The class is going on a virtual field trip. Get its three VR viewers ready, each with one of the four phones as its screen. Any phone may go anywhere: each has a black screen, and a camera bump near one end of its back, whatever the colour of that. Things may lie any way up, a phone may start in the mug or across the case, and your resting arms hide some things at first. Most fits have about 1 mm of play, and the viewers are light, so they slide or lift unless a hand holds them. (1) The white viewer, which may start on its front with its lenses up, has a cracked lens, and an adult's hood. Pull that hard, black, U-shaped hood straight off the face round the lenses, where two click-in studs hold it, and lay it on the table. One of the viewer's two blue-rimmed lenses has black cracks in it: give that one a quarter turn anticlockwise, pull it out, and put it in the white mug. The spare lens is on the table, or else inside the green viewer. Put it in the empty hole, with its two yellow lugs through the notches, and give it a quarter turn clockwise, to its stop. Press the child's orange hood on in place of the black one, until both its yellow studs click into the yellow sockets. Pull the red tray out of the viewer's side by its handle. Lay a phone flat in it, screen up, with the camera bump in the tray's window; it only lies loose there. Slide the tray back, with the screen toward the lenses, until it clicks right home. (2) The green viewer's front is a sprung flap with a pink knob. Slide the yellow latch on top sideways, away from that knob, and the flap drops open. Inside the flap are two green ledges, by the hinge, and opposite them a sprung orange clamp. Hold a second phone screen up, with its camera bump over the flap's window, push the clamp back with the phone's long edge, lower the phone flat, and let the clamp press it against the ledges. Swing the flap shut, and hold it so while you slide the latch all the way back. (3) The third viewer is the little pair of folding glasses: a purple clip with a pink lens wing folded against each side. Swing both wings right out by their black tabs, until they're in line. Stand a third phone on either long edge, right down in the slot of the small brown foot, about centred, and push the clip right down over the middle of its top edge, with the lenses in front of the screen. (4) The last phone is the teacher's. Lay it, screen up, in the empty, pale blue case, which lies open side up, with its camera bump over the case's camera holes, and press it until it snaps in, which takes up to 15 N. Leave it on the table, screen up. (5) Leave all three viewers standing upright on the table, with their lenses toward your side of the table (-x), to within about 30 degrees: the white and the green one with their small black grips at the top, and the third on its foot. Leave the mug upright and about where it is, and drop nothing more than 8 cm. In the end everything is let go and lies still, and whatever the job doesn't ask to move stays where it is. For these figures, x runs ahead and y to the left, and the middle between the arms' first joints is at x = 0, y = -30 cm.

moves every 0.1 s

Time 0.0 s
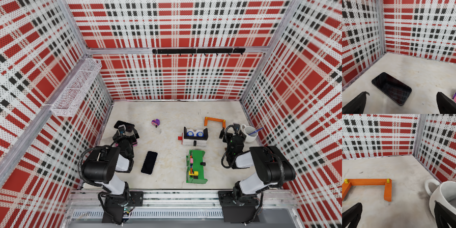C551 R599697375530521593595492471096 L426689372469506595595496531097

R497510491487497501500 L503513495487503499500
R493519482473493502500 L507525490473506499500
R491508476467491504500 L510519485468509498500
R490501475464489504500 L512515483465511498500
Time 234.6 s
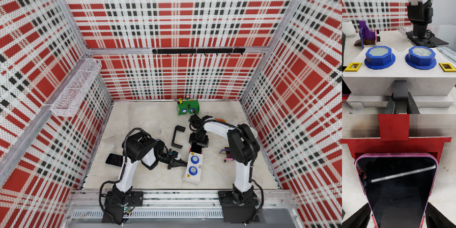C551 R543720357498600494597501474071 L522714323596513474474499404016

R499499502
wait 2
R499501500497500501490
R499502499494499502490
R499503497492499503490
R499506495489499503490
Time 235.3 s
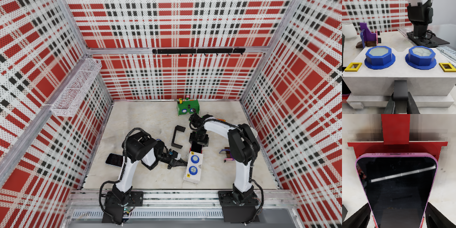C551 R543719358498600494597501475071 L522713324596513475474503403016

R499510493488500503490 L499502498
R498512491487500503490 L498503498497501502490
R498510491489500503490 L498503498497501502490
R498509491491500502490 L499502498497501502490
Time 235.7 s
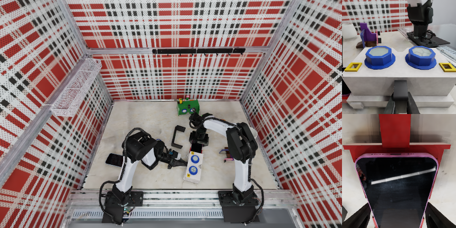C551 R543720358497599490597500475071 L522713324596513474474503403016

R498509491492500502490 L499502498497501502490
R498509491492501502490 L498502498
R498509491492501503490 L498502498
R498508491492501502490 L499502498
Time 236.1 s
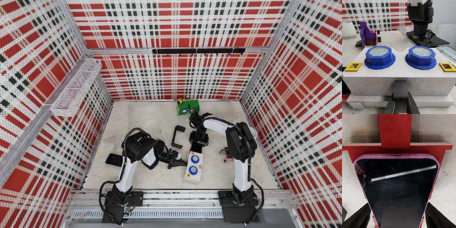C551 R543720358496599488597501475071 L522713324596514474474501403016

R498507491494500502490 L499501497
R498507491495500501490 L499501497
R499506491496500501490 L499500498
R499506492496500500490
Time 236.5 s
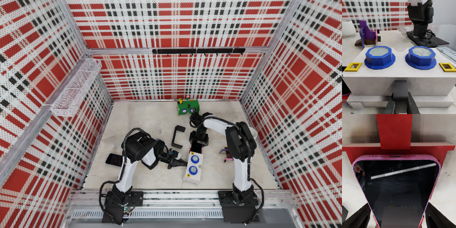C551 R543720358495599486597502474071 L522714324596514474474499404016

R499506492496500500490
R500506492496500500490
R501506493497500499490
R501506493497500499490
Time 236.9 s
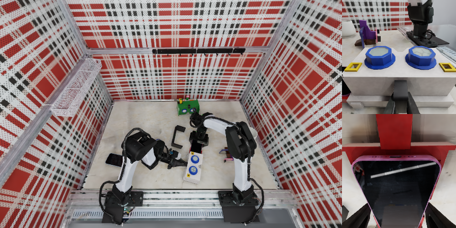C551 R543720358494599486596502474071 L522714324596514474474499404016

R501506493497500499490
R500503499502500498490
R499500504507500498490
R499500503508500498490
R500499502508500497490
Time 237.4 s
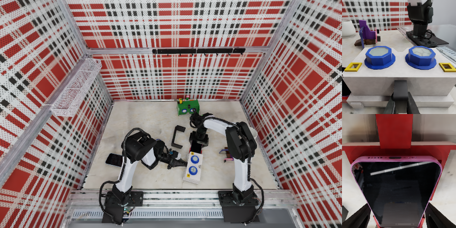C551 R543721357493599486596503474071 L522714323595514474474499404016

R499499499506500498490
R499499497505500498490
R499499496504500498490
R499498498505500498490
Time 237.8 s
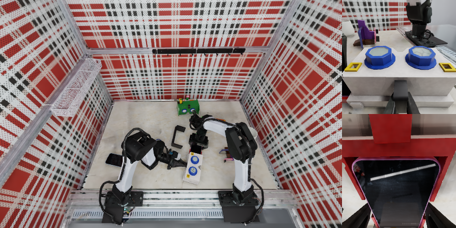C551 R542722354493598483596503474071 L521714323595514473473499404016

R501495504507500497490
R502495505508500497490 L501500502
R502495505507500497490 L501500502
R502495505507500497490 L501500502
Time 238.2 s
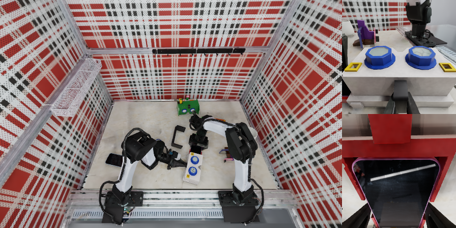C551 R542722353493598483596503473071 L521714323595514473473499404016

R502495506507500497490 L501500502
R502495506507500497490 L501500502
R502495506507500497490 L501500502
R502495506507499497490 L501500502
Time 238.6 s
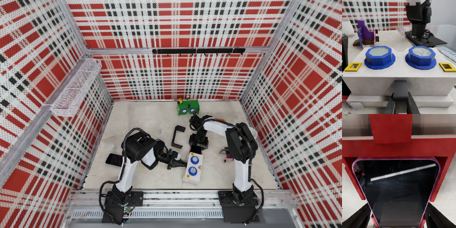C551 R542722353493598484596503473071 L521714323595514473473499404016

R502495506507499497490 L501500502
R502495506507499497490 L501500502
R502495506507499497490 L501500502
R502495506506499497490 L501500502
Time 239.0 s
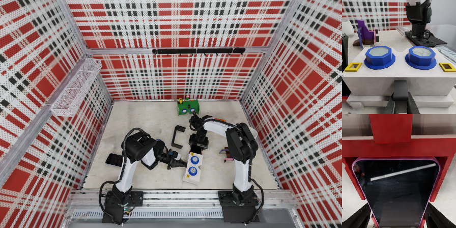C551 R542722353493598484596503473071 L521714323595514473473499404016

R502495506506499497490 L501500502
R502495506506499497490 L501500502
R502496506506499497490 L501500502
R502496506505500498490 L501500502
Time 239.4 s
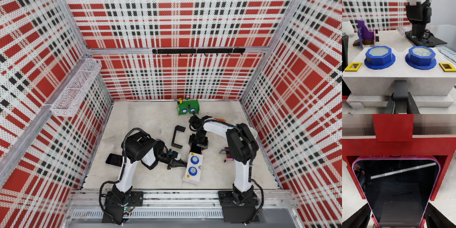C551 R542721353494599486597502474071 L521714323595514473473499404016

R501497506503500499490 L501500502
R501497505 L501500502
R501497505 L501500502
R501497505 L501500502
R501497505 L501500502
R501498505 L501500502
R501498505
R501498505
R501498505
R500498504
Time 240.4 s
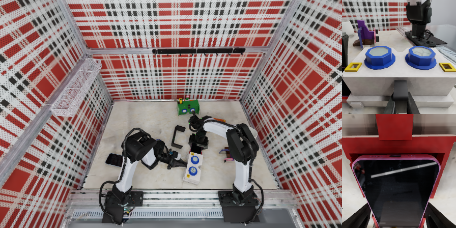C551 R542721353495599488597501474071 L522714323595514473472499404016

R499498503
R498498502
R498499502
R498499501
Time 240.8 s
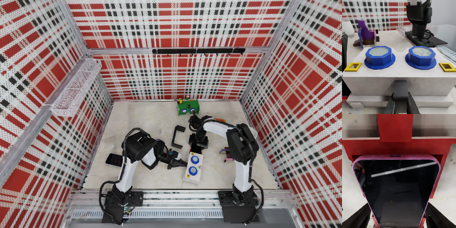C551 R542721354496599489597501474071 L522714323595514473473499404016

R498499501
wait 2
R498500499
R498500499
R501501498497500501490
R504502497494500500490
R505503497493500500490
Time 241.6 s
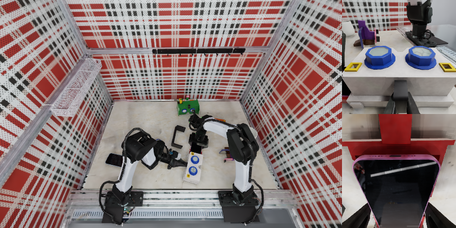C551 R542720355496599489597501475071 L522713323595514474473500404016

R502506494493500500490
R500509489493501500490 L499500498
R499508488494501500490 L499500498
R500508488494501500490 L499500498
R500508488494501500490 L499500498
R501508489494501500490 L499500498
R501508489494501500490 L499500497
R501508489494501500490 L499500497
R501508489494501500490 L499500498
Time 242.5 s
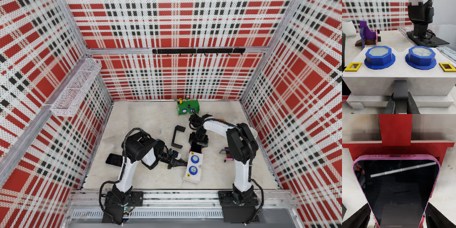C551 R542720356495599489597502475071 L522714324596514474474500403016

R501508489494501500490 L499500498
R501506490495501500490 L499500498
R501506491496501500490 L499500498
R501506491496501500490 L499500498
R502506491496501499490 L499500498
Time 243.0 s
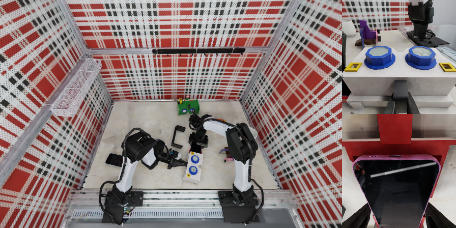C551 R542721355495599487597502475071 L522714324596514474474499403016

R500500500500500500490 L499500498
R500500500 L499500498
R501496506503499499490
R501497506503499499490
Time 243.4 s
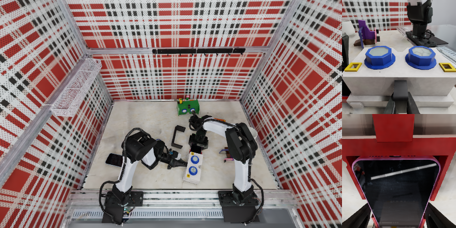C551 R542722353494599484597502474071 L522714323595514473473499404016

R501496507503499499490
R501496507503499499514
R501496507503499499513
R501496507504499499510
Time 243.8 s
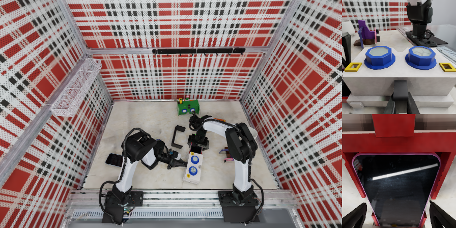C551 R541722352493598483596502474083 L522714323595514473473499404016

R502497509505499498500
R501497510505499498500
R501497509505499499500
R505485508503499498500
R508473505501498497500
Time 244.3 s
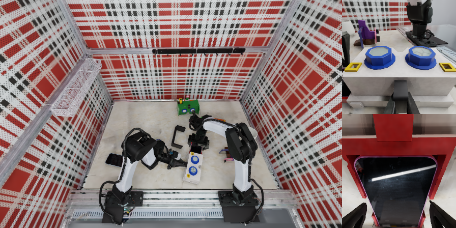C551 R542720354495599484597501474083 L522714323595514473473499404016

R512467519500497497500
R517468531498496497500
R523480550498497497500
R528498557495498496500
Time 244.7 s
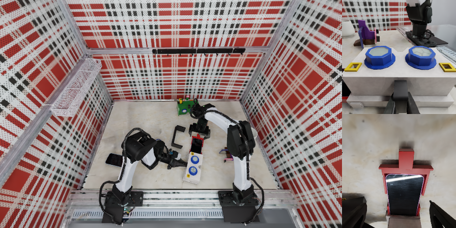C551 R544710369494599489597503475083 L522714323595514473473499404016

R526512556496498496500
R522514555498498498500
R512519536500498499460
R505524520501498501460
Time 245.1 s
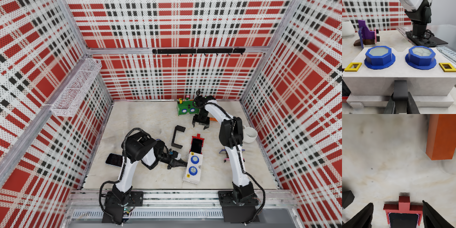C551 R550714388494599491596503474054 L522714323595514473473499404016

R503522499498498500460
R502519494497499499460
R501513494497499499466
R500510496498499499488
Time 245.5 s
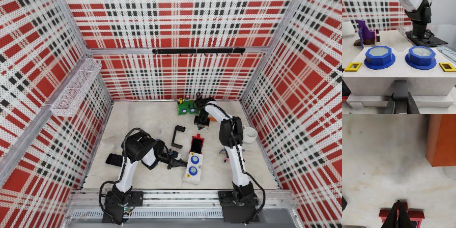C551 R550717388495599490597502474000 L522714323595514473473499404016

R501508497
R501508497
R501508497
R501508497
R501508497
R501507497
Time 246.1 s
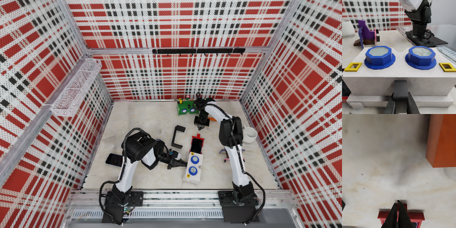C551 R551719387495599489597502474000 L522714323595514473473499404016

R500505498
R500502500
hold
hold
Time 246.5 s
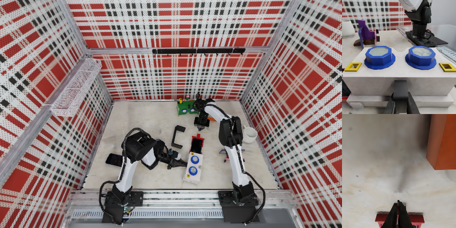C551 R551720387496599488597501475000 L522714323595514473473499404016

R499498501
R499498501
R499498501
R499498501
R499498501
R499498501
R499498501
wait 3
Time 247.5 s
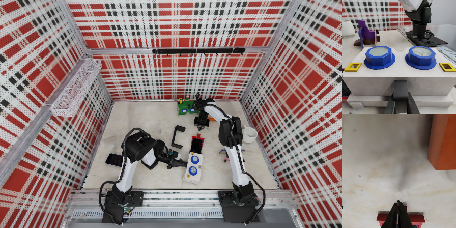C551 R550719387496599488597501475000 L522714323595514473473499404016

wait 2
R498502496498501501500 L496517497493497506490
R495504492496502503500 L491533495486494513490
R495506488496502503500 L490540494484493516490
R494508484496502502500 L489546494481493518490
R493507480497502502500 L490544494482493518490
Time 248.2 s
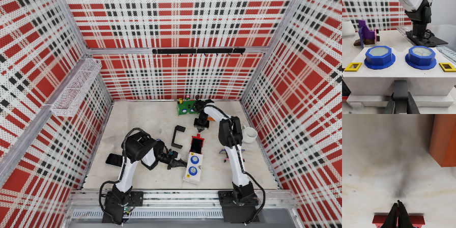C551 R551723384497599484597499475000 L521714323595514474473499404016

R491499481500502503500 L490544494482493518490
R488490478503502504500 L490544494482493518490
R486489468502502503500 L489544495482493518490
R484489460500502503500 L489544495482493518490
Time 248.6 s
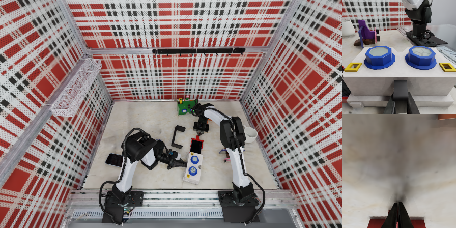C551 R549724377497599486597500474000 L521714323595514474473499404016

R484490458499502503500 L490544495482493518490
R485490459500503503500 L490544494482493518490
R484491453497502504500 L490544494482493518490
R482493446494502504500 L490544496482493518490
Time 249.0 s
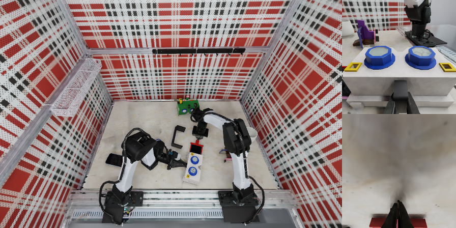C551 R546723368497599489596500474000 L521714322595514473473499404016

R482494442493501504500 L490544496482492518490
R487493442491502503500 L490544496482492518490
R491490446490502503500 L490544495482493518490
R493489449487502503500 L490544496482492518490
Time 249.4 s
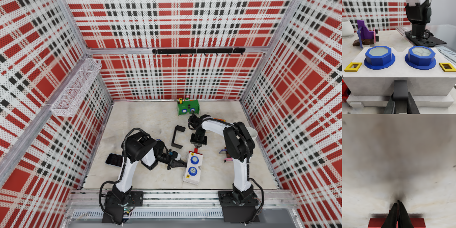C551 R542723353498598482597498475000 L521714322595514473473499404016

R496489448483502503500 L490544496482492518490
R497490448482502502500 L490544496482492518490
R499489447481502502500 L490544496482492518490
R499490451483501502500 L491544497482492518490
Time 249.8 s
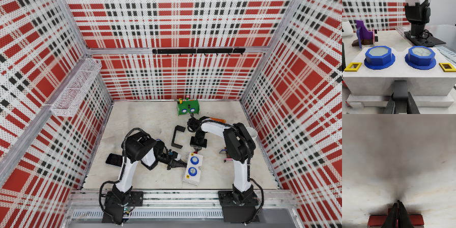C551 R541723348497597477597497475000 L521714322595514472472499404016

R499491451483501502500 L491544497482492518490
R499491454483501502500 L491544498482491518490
R499491456483501502500 L491544499482490519490
R499491457484501502500 L491544500482490519490
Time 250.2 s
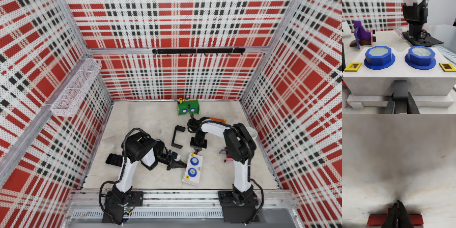C551 R542723346498597477597496475000 L521714321595513471470499404016

R499491457484501502500 L492544500482490519490
R499493469488500502500 L492544500482490519490
R500495482493500502500 L491544500482490519490
R501495492497500502500 L491544500482490519490
R501495502501500502500 L491544500482490519490
R501496511504501502500 L492544500482490519490
R501496520507501502500 L491544500482490519490
R499495519507501503500 L495530502488492513490
R500496516505501503500 L499516504494495507490
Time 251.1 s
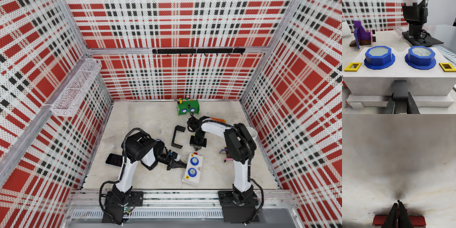C551 R541722349496598481597499475000 L521714321595513471470499404016

R502498510503501502500 L502507505498496503490
R503499507 L504498507501497499490
R502499505 L504499508501497500490
R502499505 L503499508501497500490
R502499504 L503500508501497500490
R502499504 L504500508501497500490
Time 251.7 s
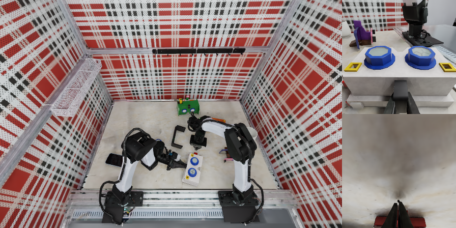C551 R541722351495598482597500475000 L521714321595513471470499404016

R502499504 L504500508501497500490
R501499502 L504500508500497500490
L503499508501497500490
L503499508501497500490
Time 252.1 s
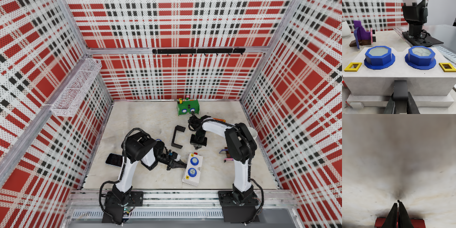C551 R541722352495598483597501474000 L521714321595513471470499404016

L503499507501497500490
L503499506
L502499504
L501499503
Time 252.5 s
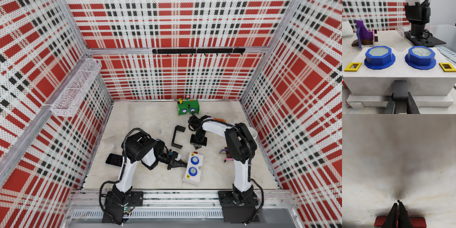C551 R541722352495598483597501474000 L522714322595514472472499404016

hold
hold
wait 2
L501499500500500499525
L501499500500500499525
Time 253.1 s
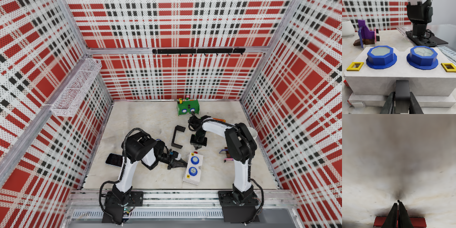C551 R541722352495598482597500474000 L522714323596514474474500403031

L500499499500501499518
L498500496
L498501495
L498501494
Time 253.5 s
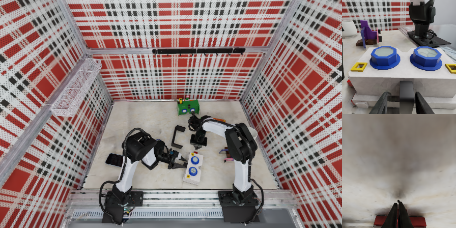C551 R541721352495598483597501474000 L522714324596514475475500403040

R502486494498499499500 L486501495498504501500
R504473489496498498500 L474501495497505501500
R503456481498493498500 L477497508496505503500
R499445477501488498500 L487488519497505503500
